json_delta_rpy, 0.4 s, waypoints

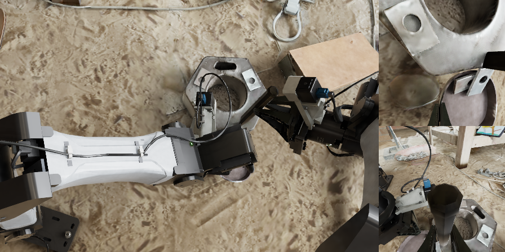R 303 -119 183, 13 94 -33, 99 -14 -2, 20. L 234 -63 56, 43 -19 -89, 21 -93 30, 4. Camera -2 4 851, 32 -2 -95, 30 -95 12

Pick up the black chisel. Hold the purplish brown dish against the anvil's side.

{"right": {"position": {"x": -17.0, "y": 6.5, "z": -3.0}, "rotation": {"roll": -1.8, "pitch": 1.6, "yaw": 0.7}, "grip": 0.00}, "left": {"position": {"x": 0.1, "y": -0.2, "z": 0.1}, "rotation": {"roll": -0.1, "pitch": -0.1, "yaw": 0.0}, "grip": 0.00}}
